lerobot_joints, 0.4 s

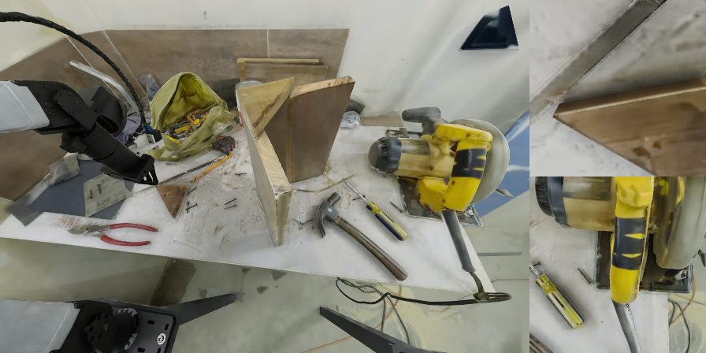R joints -13 78 98 -83 -7 -12, 279 -356 314, 46 1 -89, 0 -100 -1, 93. L joints 11 99 69 -57 1 19, 312 368 78, 6 -1 -100, -14 -99 0, 17. Camera 112 12 457, 53 11 -84, 11 -99 -6
{"right_j1.pos": -13.3, "right_j2.pos": 77.8, "right_j3.pos": 98.0, "right_j4.pos": -83.5, "right_j5.pos": -6.7, "right_j6.pos": -11.6, "right_grip.pos": 100, "left_j1.pos": 10.9, "left_j2.pos": 98.9, "left_j3.pos": 68.7, "left_j4.pos": -56.5, "left_j5.pos": 1.1, "left_j6.pos": 18.8, "left_grip.pos": 18}

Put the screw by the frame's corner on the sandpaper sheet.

{"right_j1.pos": -13.3, "right_j2.pos": 77.8, "right_j3.pos": 98.0, "right_j4.pos": -83.5, "right_j5.pos": -6.7, "right_j6.pos": -11.6, "right_grip.pos": 100, "left_j1.pos": -11.6, "left_j2.pos": 111.1, "left_j3.pos": 83.9, "left_j4.pos": -61.7, "left_j5.pos": 0.9, "left_j6.pos": 33.0, "left_grip.pos": 19}
